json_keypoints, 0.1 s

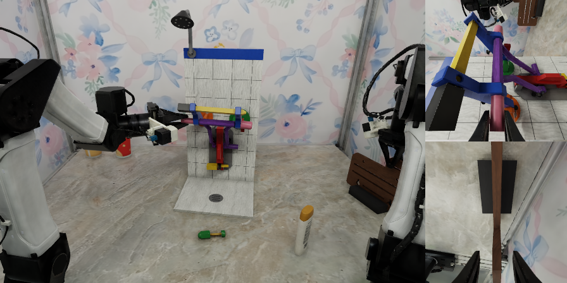R 301 -492 153, -9 -2 -100, 29 -96 -1, 37. L 369 80 249, 33 -94 -1, 0 1 -100, 15. Camera -317 18 484, 92 -2 -40, -2 -100 1
{"right": {"points": [311.3, -490.0, 272.8, 292.3, -464.7, 153.5, 308.8, -519.5, 153.0]}, "left": {"points": [329.2, 193.7, 249.8, 368.8, 80.6, 231.3, 369.0, 80.4, 266.8]}}

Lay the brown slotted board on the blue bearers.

{"right": {"points": [314.1, -488.1, 270.8, 294.5, -464.1, 151.3, 311.6, -519.5, 151.5]}, "left": {"points": [321.8, 194.1, 231.5, 364.4, 82.0, 214.4, 364.5, 81.9, 247.3]}}
